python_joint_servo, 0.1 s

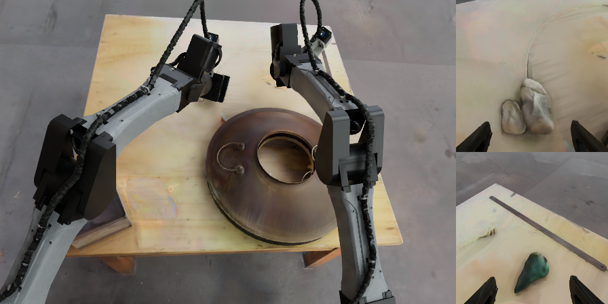R joints 9 151 132 -29 46 42, 640 -322 78, 57 -64 -52, -76 -64 -4, 73. L joints -32 146 128 -26 -10 -9, 576 -32 83, 70 -24 -68, -33 -94 -1, 80. Camera 3 -1 704, 50 -10 -86, -5 -99 9
right.servo_j([0.158, 2.638, 2.297, -0.505, 0.806, 0.734])
right.gripper.move(0.073)
left.servo_j([-0.562, 2.549, 2.239, -0.447, -0.172, -0.158])
left.gripper.move(0.080)

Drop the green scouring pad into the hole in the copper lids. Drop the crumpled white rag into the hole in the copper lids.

right.servo_j([0.142, 2.703, 2.352, -0.475, 0.810, 0.730])
right.gripper.move(0.074)
left.servo_j([-0.571, 2.615, 2.277, -0.397, -0.197, -0.178])
left.gripper.move(0.081)
